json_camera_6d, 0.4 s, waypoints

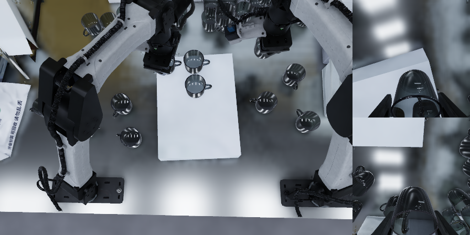R 232 -189 781, 6 23 97, -6 -97 23, 52. L -30 -151 822, 7 25 96, 27 -94 22, 63. Camera 851, -7 -25 -96
{"right": {"position": [0.232, -0.189, 0.781], "rotation": [-0.997, 0.068, 0.046, -0.055, -0.972, 0.229], "gripper": 0.052}, "left": {"position": [-0.030, -0.151, 0.822], "rotation": [-0.959, -0.246, 0.138, 0.272, -0.936, 0.224], "gripper": 0.063}}

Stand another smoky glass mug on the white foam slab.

{"right": {"position": [0.168, -0.172, 0.776], "rotation": [-0.955, 0.298, -0.006, -0.289, -0.921, 0.261], "gripper": 0.041}, "left": {"position": [-0.046, -0.159, 0.777], "rotation": [-0.965, -0.225, 0.132, 0.250, -0.942, 0.223], "gripper": 0.062}}
